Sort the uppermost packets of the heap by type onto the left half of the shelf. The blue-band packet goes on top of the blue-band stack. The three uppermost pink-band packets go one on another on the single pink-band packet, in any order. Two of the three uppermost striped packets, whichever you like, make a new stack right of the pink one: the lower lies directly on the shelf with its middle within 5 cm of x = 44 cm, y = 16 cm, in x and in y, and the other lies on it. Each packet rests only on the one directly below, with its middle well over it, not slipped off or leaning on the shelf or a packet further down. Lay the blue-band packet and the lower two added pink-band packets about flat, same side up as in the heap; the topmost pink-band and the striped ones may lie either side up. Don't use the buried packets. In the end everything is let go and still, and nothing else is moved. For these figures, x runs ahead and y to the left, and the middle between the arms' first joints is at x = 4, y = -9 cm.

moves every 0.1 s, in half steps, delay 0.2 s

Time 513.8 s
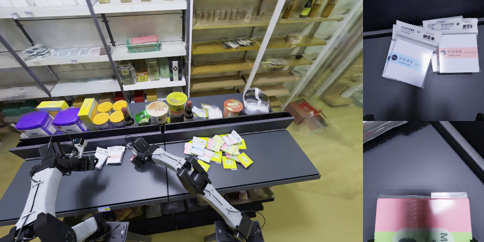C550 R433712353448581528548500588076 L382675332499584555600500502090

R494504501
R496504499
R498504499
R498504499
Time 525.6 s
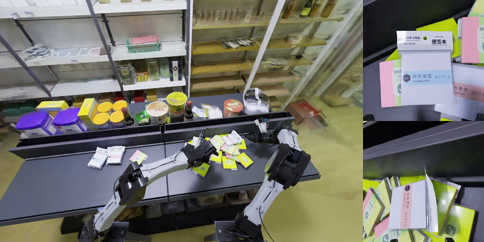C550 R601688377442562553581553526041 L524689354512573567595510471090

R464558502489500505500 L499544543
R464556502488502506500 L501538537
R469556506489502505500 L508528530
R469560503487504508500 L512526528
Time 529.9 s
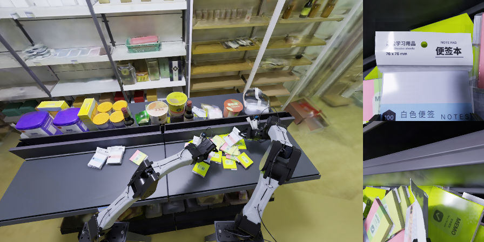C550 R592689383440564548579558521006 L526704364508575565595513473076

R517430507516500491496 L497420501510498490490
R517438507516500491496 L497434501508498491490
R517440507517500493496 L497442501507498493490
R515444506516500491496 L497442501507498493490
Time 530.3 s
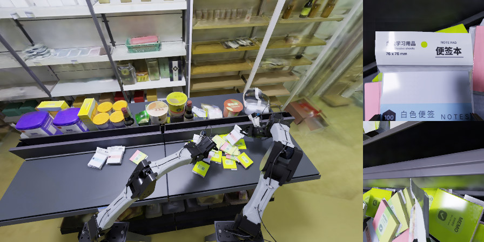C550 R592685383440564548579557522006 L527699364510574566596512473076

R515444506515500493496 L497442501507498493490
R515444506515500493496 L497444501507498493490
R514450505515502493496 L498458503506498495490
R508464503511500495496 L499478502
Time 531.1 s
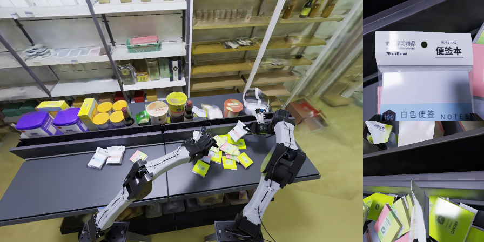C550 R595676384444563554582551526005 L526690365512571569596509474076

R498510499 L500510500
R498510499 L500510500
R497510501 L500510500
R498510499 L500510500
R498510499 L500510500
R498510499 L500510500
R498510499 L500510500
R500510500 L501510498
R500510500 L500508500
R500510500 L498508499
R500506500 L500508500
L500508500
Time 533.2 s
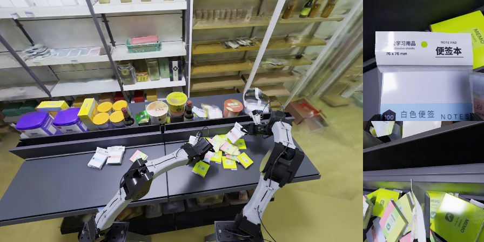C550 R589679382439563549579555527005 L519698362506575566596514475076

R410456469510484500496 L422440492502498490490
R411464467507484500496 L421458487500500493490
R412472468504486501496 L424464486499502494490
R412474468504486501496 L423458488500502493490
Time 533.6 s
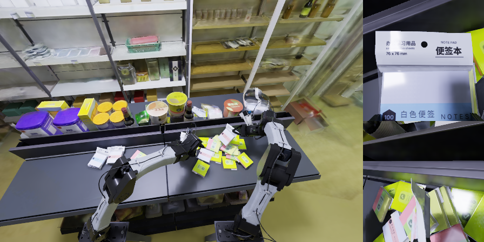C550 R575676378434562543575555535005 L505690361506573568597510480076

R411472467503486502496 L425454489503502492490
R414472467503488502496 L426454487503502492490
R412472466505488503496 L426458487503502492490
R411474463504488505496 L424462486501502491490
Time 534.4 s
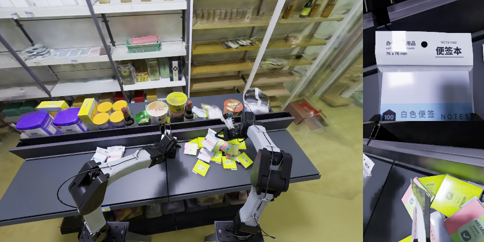C550 R548675369426560531567556548005 L477689358503575566599509486076

R416478463502488504496 L429470487503504492490
R415478461501488503496 L429470487503504492490
R415478461501488503496 L430472485502504494490
R417478462501488503496 L430474485502506494490
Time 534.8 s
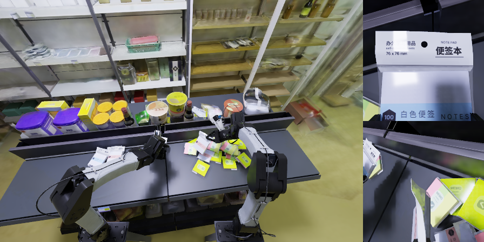C550 R534675365423559525562557554005 L464688356502575566599507488076

R420480464501488503496 L431474486502506494490
R421482462501490503496 L431476486502506494490
R421482462501490503496 L433476485502506494490
R423482461501490503496 L433478485503508495490
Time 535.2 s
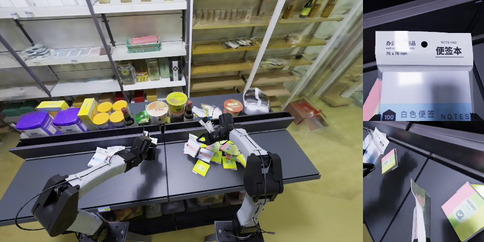C550 R520675360420558517555558560005 L449687354501576565599506491076

R423482464501490503496 L434478486503508495490
R424484462502490501496 L434480486503508495490
R423486464500490500496 L437480485503508495490
R425488465500490500496 L437482485503510495490
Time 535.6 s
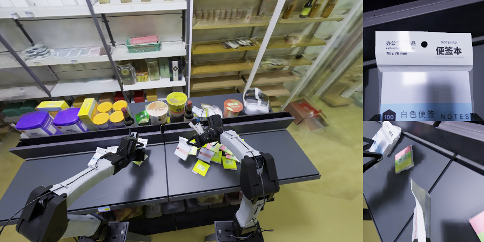C550 R506674356418556510548559564005 L435687352499577564600506495076

R425490467500492500496 L437480485503510495490
R423492474500492500496 L437482485503510495490
R422496475500494500496 L440484485502510494490
R422502480500492500496 L441486483501512496490
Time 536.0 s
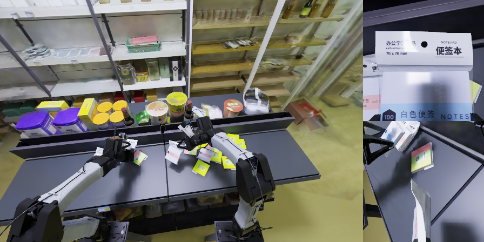C550 R493673349416554503541560568005 L421686350497577564600505498076

R422504482500492500496 L442486482501512496490
R424512486502492501496 L442486482503512495490
R424518486502490501496 L444484483505512496490
R432532489502490501496 L444484483505514496490
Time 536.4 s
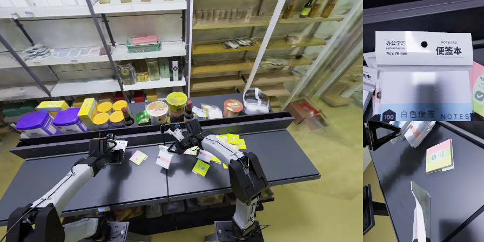C550 R480675344416553495535561571005 L407686348496578563600504501076

R438542491504490501496 L444484486503514495490
R455554498504494501496 L443486487505514496490
R469560503 L446486494507514497490
R486560510 L445494498507514497490
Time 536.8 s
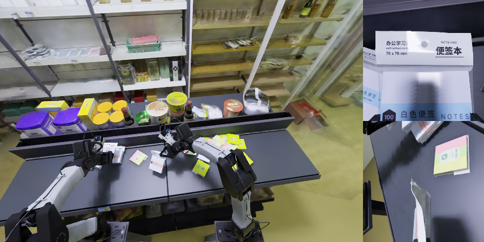C550 R470683341416553489529562573005 L393687345496579561600502504076

R500564507 L446500501505514496490
R509568508495502497496 L449510506508512496490
R511566512495502497496 L454514514511512498490
R511546508 L475504514511514498490
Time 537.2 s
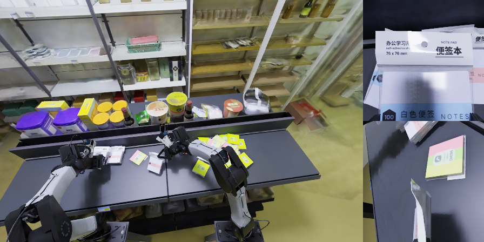C550 R467691344415552489527560575005 L381691341496581559600501506076

R511536508 L488514514508514498490
R507528507 L495516518508512498490
R507532507 L495526514507510497490
R508528506 L503524507503510495490
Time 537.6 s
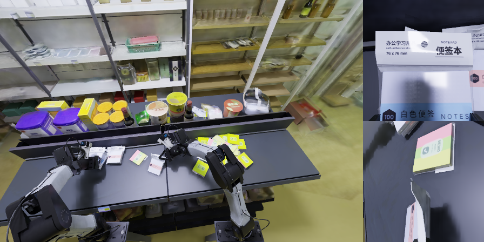C550 R467698345415552488528562573005 L374695343496579561600502505076

R508526506 L505520506503510495490
R507522505 L508514510505510496490
R505524503 L509514508506508495490
R506524502 L510514507505508493490
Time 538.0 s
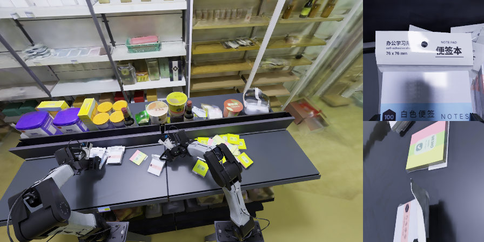C550 R468701346415552488528562573005 L373699344496579561600502504076

R506522502 L508508506503508495490
R509524501 L507506507503508495490
R509526501 L506506509505508496490
R509526501 L505504511505508496490
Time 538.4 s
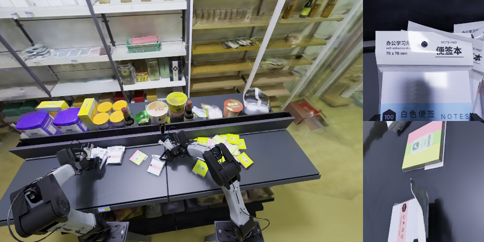C550 R468703347415552488527562574005 L372702345497579561600501504076

R507522500 L506500509505508496490
R508516498 L507500505505506496490
R508514498 L507500505504506498490
R508512498 L508500503502506497490
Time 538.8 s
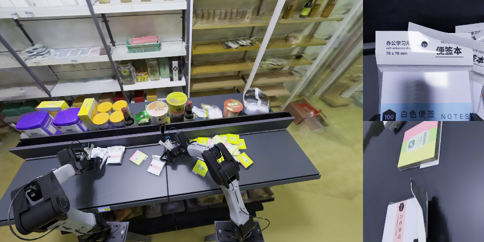C550 R468705347415552488527562574005 L372703346497579562600501503076

R508512498 L509500501502506497490
R508512498 L509500501502506497490
R507510497 L509500501502506497490
R504508498 L507500500502506497490
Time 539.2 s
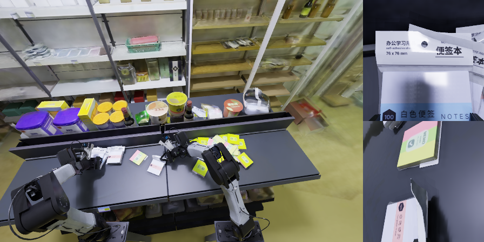C550 R468706347415552488527562574005 L372703346497578562600501503076

R502504501 L506500499
L504500501
hold
hold
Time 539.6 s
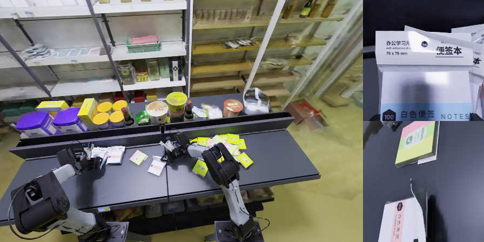C550 R469707347415552488528562573005 L373703346499578563600500501076

hold
hold
R499502502501500498536 L501502498498498499514
R500500500501500498536 L501500498500498500514
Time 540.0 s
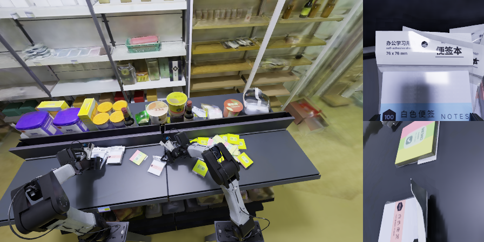C550 R469707347415552488528562574005 L373703346500577563600500500076

R500500500501500498522 L500500500500498500512
hold
L499496502
L497496501
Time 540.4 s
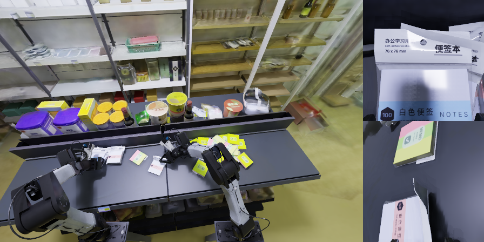C550 R469707347416553489528561574040 L373704346500578563600499500088

L496496502
R503492509 L496486502
R507486517 L494474501
R523470523 L496456499
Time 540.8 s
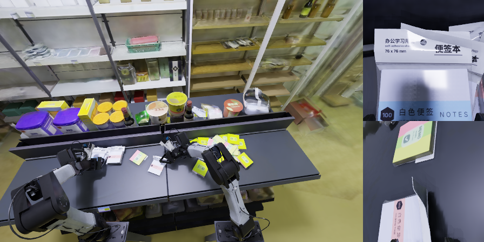C550 R469708346416553488529561573040 L373704346500578563600499500088

R534456528505500506500 L492436502
R548444521507498507500 L491410503508500506500
R557428520509498508500 L491394503511500508500
R557416520517508504500 L512400501510504510500
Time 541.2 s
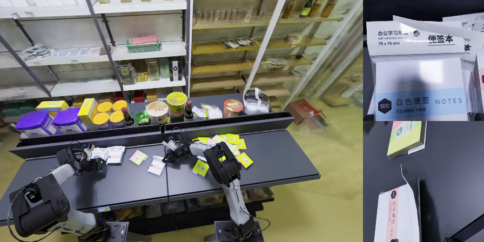C550 R474708347418555486531564570040 L375702343503581559600496501088

R551408518520514502500 L533416498509506508500
R546412510521526495507 L552440495504508508500
R545426512517534490507 L565458494504508508500
R549444514511544484508 L568474489503506507500
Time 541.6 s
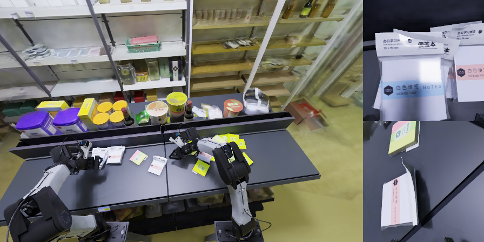C550 R484700350418556493536561571042 L379691341503580560600497499088

R552454517508548481505 L571490479497504505500
R558462521509552480506 L570498476493504503500
R564466523509554480500 L569498478495502504500
R573470524511554481507 L566498478495502504500
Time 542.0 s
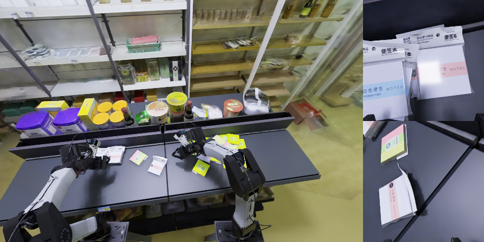C550 R491694351423563512553552567052 L392687340506580560600499491088

R579474526511554481505 L568500476495502504500
R584476527513554482506 L565500477494500505500
R582478525513554482500 L565500477495500507500
R581480524513554482507 L564498479497498505500
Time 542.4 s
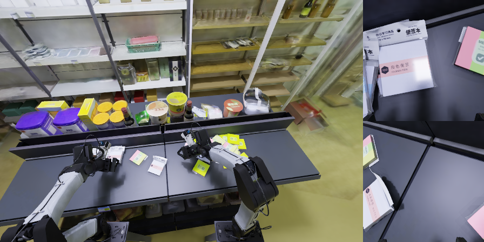C550 R501692353436571531573542554060 L405688337510581557599499484088

R581480524515556481505 L562500477497498505500
R582480525515556481506 L562500477497498505500
R583480524515556481500 L562500477497498505500
R584480522515556481507 L561500479497498505500
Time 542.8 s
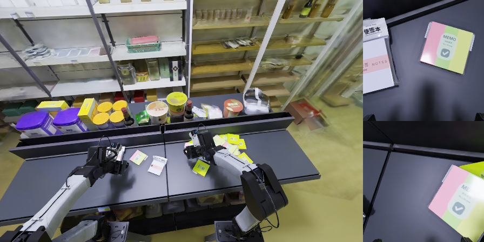C550 R512692355454575547588531537068 L419688334513583554598499478088

R586478521515556481505 L560498481497496505500
R592478522518556481506 L559498482497496505500
R597476521518556481500 L560496488498496506500
R598478520518556481506 L562494492499496504500
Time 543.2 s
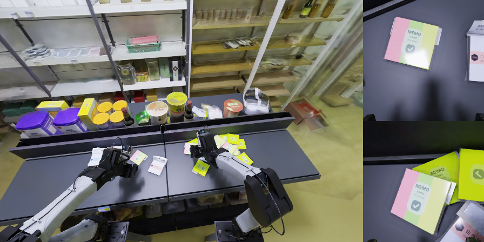C550 R523692357475576560597518517077 L433689329516585551596499473088

R595476517518556481505 L564486498502496504500
R581476513517552483507 L560484501503496502500
R568478511517548485505 L552484502503496502500
R558480508516542487500 L541486504503496502500
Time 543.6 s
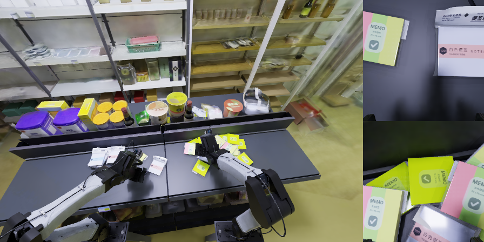C550 R535692360499575567600506494085 L445692325516587546595499468088

R541484504511532491500 L525484510506494502500
R534490504510528492500 L520486509506494502500
R531492504509524494500 L522486510506496502500
R528494505509522494500 L524486512506498502500
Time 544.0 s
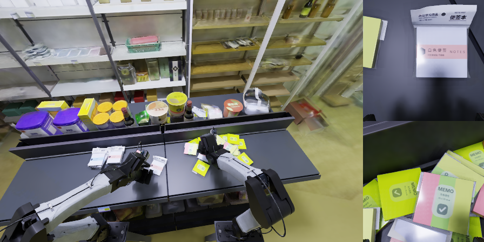C550 R543690361515570569598500478088 L451693324516588545595499467088

R524492504509520494500 L522484513506498502500
R522492503508520496500 L521482515509498501500
R518490505508516496500 L516480516509498501500
R518490505508516496500 L516482516509498501500
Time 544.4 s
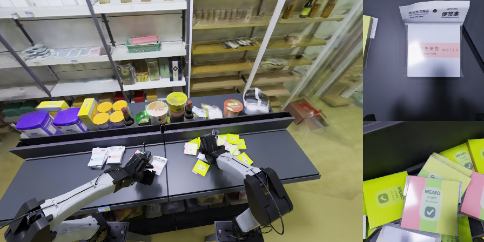C550 R546691362523569569596497471088 L455694322516589543594499467088

R518488505508516496500 L519482515507498500500
R517488507508514498500 L519482515507498500500
R513486506508512498500 L513480516509498501500
R508486506507510500500 L510478517510498500500
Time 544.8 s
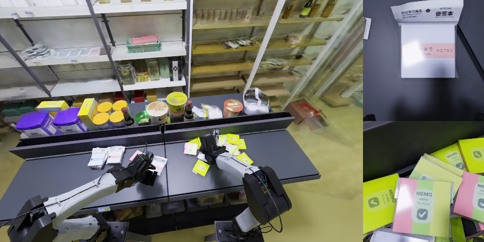C550 R548691362528568568594495466088 L456695322516589542594500466088

R505486506507508500500 L507478517510498500500
R505486506507508500500 L506480516509498501500
R505486506507508500500 L506480516509498501500
R504486505507508500500 L504484512507498500500
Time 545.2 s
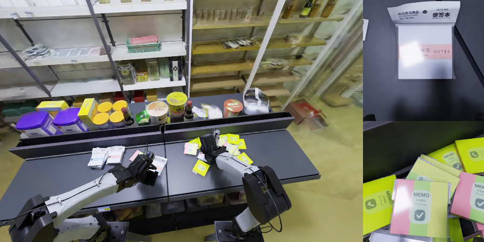C550 R549691362529567568594495465088 L457694322516589543594500466088

R503488507506506502500 L500490507
R501488506 L499496504
R498490506 L501496503
R497490505
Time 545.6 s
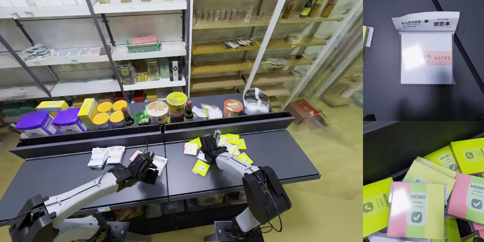C550 R550691362531566568592495462088 L458693324515588546594501467088

R497492505
R498496503
hold
hold
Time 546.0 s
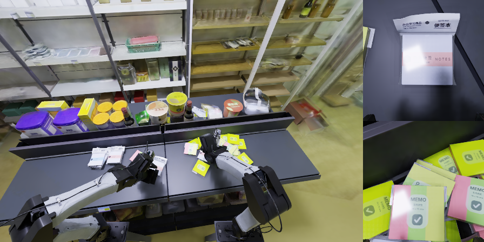C550 R550690362532565569592496461088 L458692324515587546594501467088

hold
R503506509 L503508507
R507512517 L503518514
R511524530500502500500 L501540523
R520534538497504501500 L497558525495502504500
R521542544497504501500 L493572524493504507500
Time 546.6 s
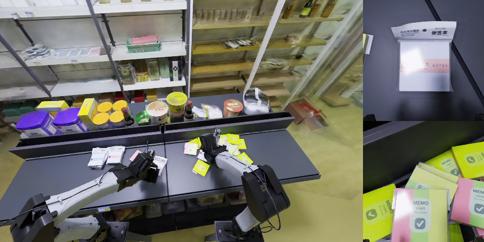C550 R550691364532565569592497460088 L460692326517586549594500467088

R519544540 L490576518490506508500
R511536530497500501500 L488568504488506506500
R506534519 L489564495488506506500
R500530517 L491560492489506505500
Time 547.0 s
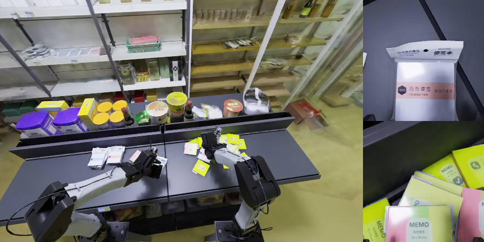C550 R553696371535564568590498456088 L462699334517585550595500468088

R501530513 L491560489488506506500
R502526508 L487552484488504506500
R500522507 L486548485488504506500
R500522507 L488544486489504505500
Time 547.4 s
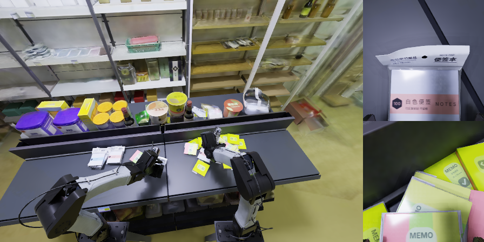C550 R554701374535564568590498456088 L463704336517585550594500467088

R500522507 L488546486489504505500
R501520503 L489540485489504505500
R501518506 L486540485491504506500
R501520506 L488540486491504506500
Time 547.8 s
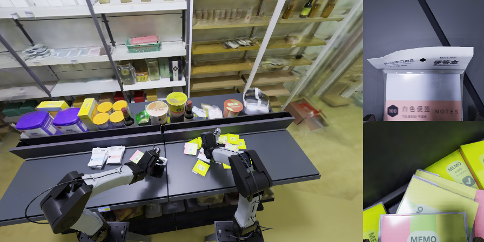C550 R553703375535564568590498456088 L464706337517585550594500467088

R501520506 L488538486491504506500
R502516501496496499500 L485536483489504505500
R502510501 L485528483492504504500
R501506503 L485526483492504504500
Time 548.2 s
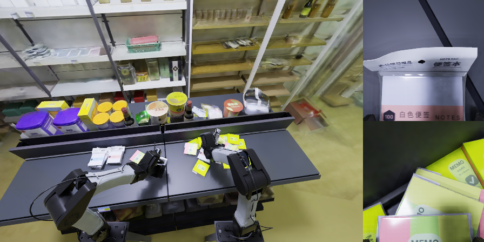C550 R553705375535564568590498456088 L464709337517585549594500467088

R501506503 L484528481492504504500
R502506501 L484528481492504504500
R500508500 L487524484492502504500
R498506499 L492514490493502503500
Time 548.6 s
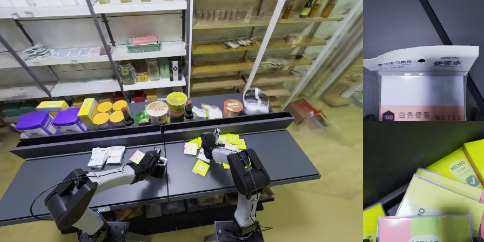C550 R554705376535565568590497456088 L463710337517586549594501466088

R498504499 L496508495
L496504495
L498504496
L498502496
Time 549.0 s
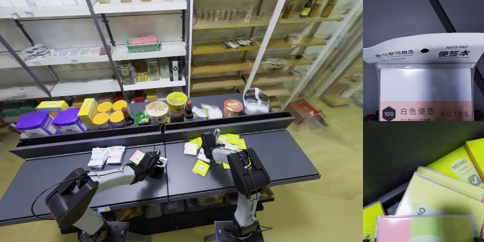C550 R553706376534565568590497457088 L462711336516587547594501466088

hold
hold
hold
hold
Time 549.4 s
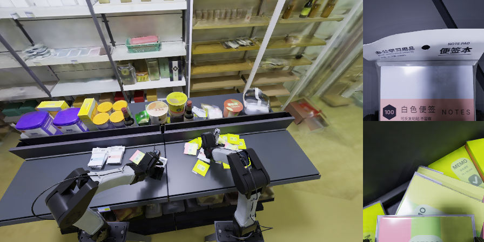C550 R553706376534565568590497457088 L462712335516587546594501466088

R501500498500500500460 L500500500500500500460
R501500498500500500460 L500500500500500500460
R501502498500500500460 L500500500500500500460
R501502498500500500460 L500500500500500500460
R501502498500500500460 L500500500500500500460
